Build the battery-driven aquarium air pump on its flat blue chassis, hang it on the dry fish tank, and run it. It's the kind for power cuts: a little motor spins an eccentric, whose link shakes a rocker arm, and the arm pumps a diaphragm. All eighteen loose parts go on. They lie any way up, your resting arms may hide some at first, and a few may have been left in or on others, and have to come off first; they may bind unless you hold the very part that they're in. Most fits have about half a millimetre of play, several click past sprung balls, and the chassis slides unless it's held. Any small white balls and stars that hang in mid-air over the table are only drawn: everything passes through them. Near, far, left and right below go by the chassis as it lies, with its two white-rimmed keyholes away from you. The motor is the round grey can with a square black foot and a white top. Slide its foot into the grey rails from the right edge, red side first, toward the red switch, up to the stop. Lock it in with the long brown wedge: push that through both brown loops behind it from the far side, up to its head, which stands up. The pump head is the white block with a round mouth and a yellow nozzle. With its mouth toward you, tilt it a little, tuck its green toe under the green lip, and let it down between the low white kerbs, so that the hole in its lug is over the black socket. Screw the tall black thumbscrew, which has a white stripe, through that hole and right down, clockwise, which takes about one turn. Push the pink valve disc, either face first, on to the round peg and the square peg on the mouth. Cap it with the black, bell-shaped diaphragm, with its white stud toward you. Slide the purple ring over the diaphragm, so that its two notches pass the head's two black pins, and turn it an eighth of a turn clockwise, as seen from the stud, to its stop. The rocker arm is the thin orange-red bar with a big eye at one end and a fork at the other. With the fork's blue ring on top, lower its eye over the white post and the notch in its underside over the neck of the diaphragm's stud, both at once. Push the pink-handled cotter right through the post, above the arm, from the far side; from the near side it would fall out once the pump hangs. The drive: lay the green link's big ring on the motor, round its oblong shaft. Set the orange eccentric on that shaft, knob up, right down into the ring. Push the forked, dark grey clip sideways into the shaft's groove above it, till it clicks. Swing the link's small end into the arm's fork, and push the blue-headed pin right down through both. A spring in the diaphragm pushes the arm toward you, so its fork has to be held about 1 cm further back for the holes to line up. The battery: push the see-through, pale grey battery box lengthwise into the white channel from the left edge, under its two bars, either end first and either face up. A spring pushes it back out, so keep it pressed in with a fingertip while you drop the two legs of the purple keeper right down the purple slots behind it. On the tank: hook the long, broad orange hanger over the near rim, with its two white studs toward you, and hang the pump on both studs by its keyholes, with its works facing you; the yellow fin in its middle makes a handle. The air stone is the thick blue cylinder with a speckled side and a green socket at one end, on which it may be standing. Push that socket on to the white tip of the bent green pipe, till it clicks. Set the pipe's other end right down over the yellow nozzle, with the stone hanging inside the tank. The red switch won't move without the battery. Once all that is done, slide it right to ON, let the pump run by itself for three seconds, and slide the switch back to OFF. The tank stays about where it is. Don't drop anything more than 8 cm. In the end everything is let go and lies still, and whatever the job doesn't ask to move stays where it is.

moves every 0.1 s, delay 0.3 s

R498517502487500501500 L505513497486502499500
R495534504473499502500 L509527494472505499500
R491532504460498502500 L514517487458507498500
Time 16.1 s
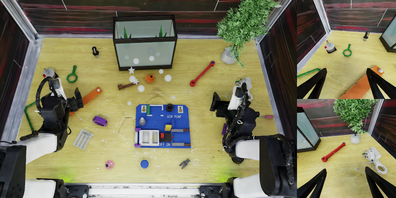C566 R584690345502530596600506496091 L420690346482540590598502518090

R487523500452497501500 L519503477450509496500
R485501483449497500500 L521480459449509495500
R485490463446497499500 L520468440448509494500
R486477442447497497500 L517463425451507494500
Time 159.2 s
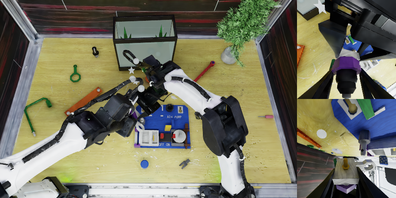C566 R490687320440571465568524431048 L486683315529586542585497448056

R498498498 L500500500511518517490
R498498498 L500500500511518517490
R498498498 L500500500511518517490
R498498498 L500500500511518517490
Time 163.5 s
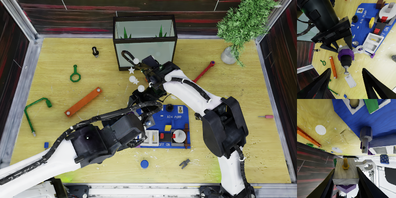C566 R488686319439571464569524431048 L485668305515580558538549421070

L494494497
L496494498
L497495499
L499498500
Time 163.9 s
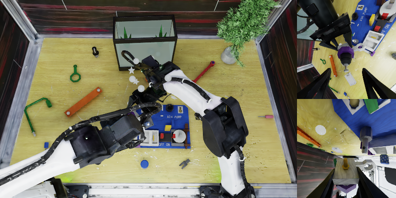C566 R488686319439571464569524431048 L484669305514581557537549421070

hold
hold
hold
R509492501502501501490
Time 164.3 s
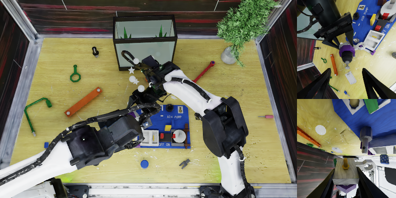C566 R488686319439571464569524431048 L483667304513580558538550422070

R518484503504503501490
R538474503513503498490
R553462504522502495490
R566463505532497488490
R572472507537493481490
R569491508535487472490
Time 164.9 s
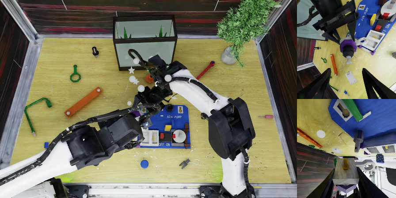C566 R496684320439573469567526430048 L483667304513580558538550422070

R564506510532484466490
R552515517527479462490 L511509500497499494481
R545518522524477461490 L521517501493497488481
R526520527520474462490 L534535501486496481460
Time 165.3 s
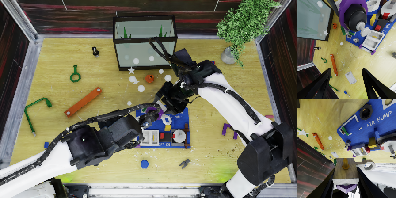C566 R516673322452588494574537444048 L483667304513580558538550422070

R509523532516472464490 L542552500480495477468
R492530532511475469490 L541562498476494476462
R484533527507478474490 L539561497475494475478
R483529520505484481490 L533551497478494477494
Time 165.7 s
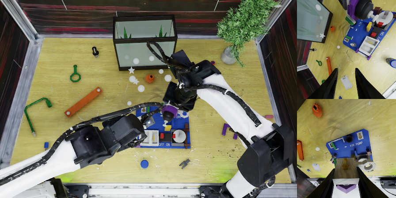C566 R526676326480598506591521465048 L487669304519581556544544421038

R483524515503488486490 L527544497481495480500
R486520511503491490490 L520535498487497485500
R486519510502493492490 L514530498491498489500
R492521507502495493490 L508529497494499494500
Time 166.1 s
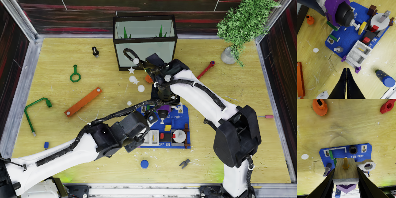C566 R519688333502600509600499491048 L495690304531588537557514419000

R496522506503497494490 L503530496495500497500
R500516505503498495490 L496529493494500501500
R502512504503499495490 L491526491493500503500
R503510503502499495490 L487523489492500505500
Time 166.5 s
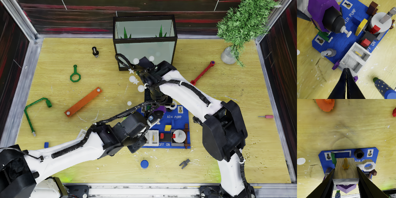C566 R515694335506599509600494497048 L498699303537588531560503420000

R504510502502499495490 L481527484490500508500
R504510501502499495490 L478530482489500509500
R504510501502499494490 L475533480488500511500
R503508500501499495490 L475533479488500511500
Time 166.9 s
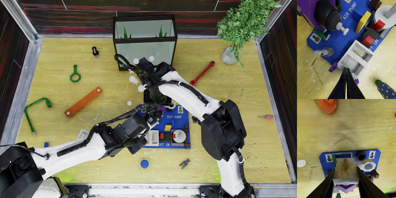C566 R514695336505599510600495497048 L498702303537588530560503420000

R502505501501499497490 L475533480488500511500
R501502501 L476533480488500511500
L475533480488500511500
L475533480488500511500
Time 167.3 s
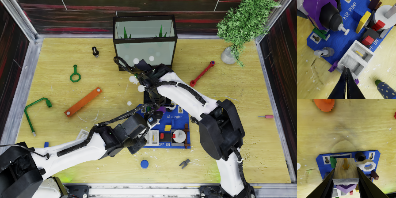C566 R515697336509599511600491498048 L498702303537588530560502420000

L476533480488500511500
L476533480488500511500
L475533480488500511500
R500502500 L475533480488500511500
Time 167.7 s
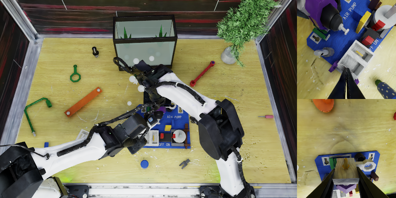C566 R515698336510599512600490498048 L498702303537588530560502420000

R500504501 L476533480488500511500
R500505501500500500490 L475533480488500511500
R500506502 L476533480488500511500
R500506502 L476533480488500511500
R500505502 L475533480488500511500
R500503501 L475533480488500511500
R501502501 L476533480488500511500
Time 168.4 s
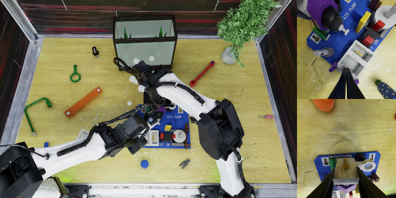C566 R515699336510599512600490498048 L498702303537588530560502420000

R501502498 L476533480488500511500
R501502495 L475533480488500511500
R501501493 L476533480488500511500
R500500492 L475533480488500511500
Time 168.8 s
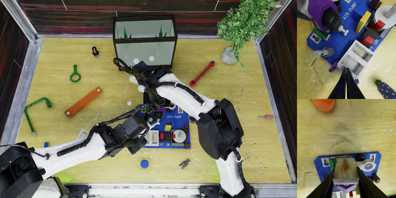C566 R515699337510599512600490499048 L498702303537588530560502420000

R500500492 L475533480488500511500
R500500492 L475533480488500511500
R500500492 L475533480488500511500
R500500492 L476533480488500511500
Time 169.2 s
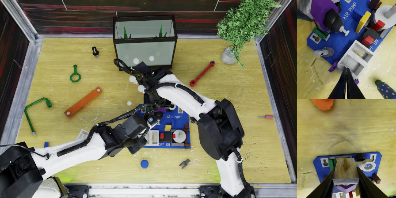C566 R515700336509599513600491499048 L498702303537588530560502420000

R500500492 L475533480488500511500
R500500492 L476533480488500511500
R500500493 L476533480488500511500
R500500493 L475533480488500511500
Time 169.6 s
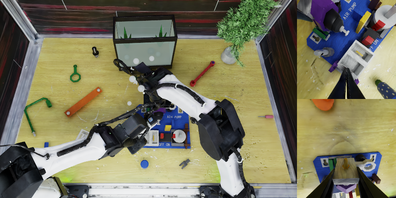C566 R515700336510599513600491499048 L498702303537588530560502420000

R500500493 L475533480488500511500
R500500493 L476533480488500511500
R500500494 L476533480488500511500
R500500494 L475533480488500511500
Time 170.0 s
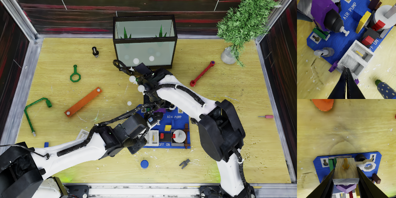C566 R515700336510598514600490498048 L498702303537588530560502420000

R501500495 L475533480488500511500
R501500496 L476533480488500511500
R501500497 L476533480488500511500
R501500497 L476533480488500511500
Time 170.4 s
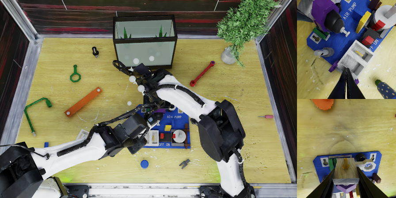C566 R515700335510598514599490498048 L498702303537588530560502420000

R502501498497500499490 L475533480488500511500
R503501499496501499490 L475533480488500511500
R502501500495501499490 L476533480488500511500
R502502500494501499490 L475533480488500511500
R502502500493500500490 L475533480488500511500
R502502500492500500490 L476533480488500511500
R502502500492500500490 L476533480488500511500
R502503500492499500490 L475533480488500511500
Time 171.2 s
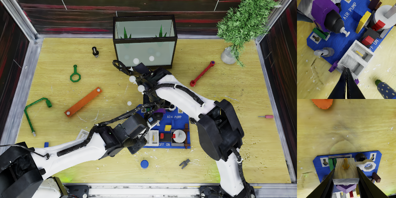C566 R515700335511599512599490497048 L498702303537588530560502420000

R502503500493499500490 L475533480488500511500
R501503500493499500490 L475533480488500511500
R501503500493498500490 L475533480488500511500
R501503500493498500490 L475533480488500511500
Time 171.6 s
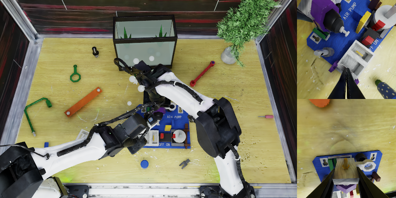C566 R515700336510599508599490497048 L498702303537588530560502420000

R501503500494498500490 L476533480488500511500
R501502500495498500490 L476533480488500511500
R497502499496498500490 L475533480488500511500
R495502499496498500490 L475533480488500511500
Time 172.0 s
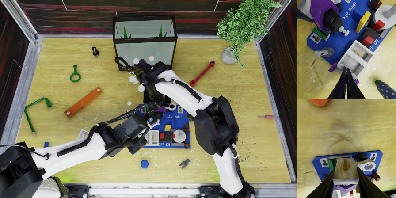C566 R515700336510599504599490497048 L498702303537588530560502420000

R494502498497499500490 L476533480488500511500
R491502498497499501490 L476533480488500511500
R489502499498499501490 L475533480488500511500
R487502499 L475533480488500511500
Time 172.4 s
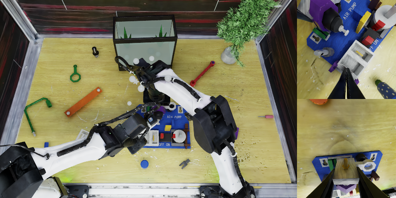C566 R515700336511599503599489498048 L498702303537588530560502420000

R485502499498499502490 L476533480488500511500
R485502499499499503490 L475533480488500511500
R485502499500499503490 L476533480488500511500
R485502498500499504490 L476533480488500511500
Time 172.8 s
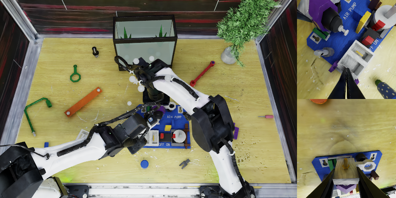C566 R515700337512599501599488498048 L498702303537588530560502420000

R485502498500499504490 L475533480488500511500
R485502498500499504490 L476533480488500511500
R485502498500499504490 L476533480488500511500
R486502499500499504490 L475533480488500511500
R486502499500499504490 L475533480488500511500
R483502499500499504490 L475533480488500511500
R480502500499499505490 L476533480488500511500
R480502501499499505490 L476533480488500511500
R484502500499500504490 L475533480488500511500
R488501500500500504490 L476533480488500511500
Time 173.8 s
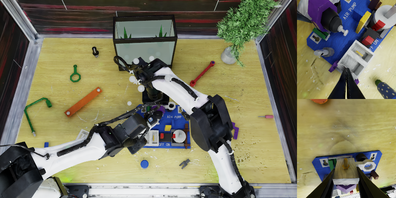C566 R514700337513599500599487499048 L498702303537588530560502420000

R489501500500500504490 L476533480488500511500
R488501500500500504490 L476533480488500511500
R488502500500500504490 L476533480488500511500
R489501500500500504490 L476533480488500511500
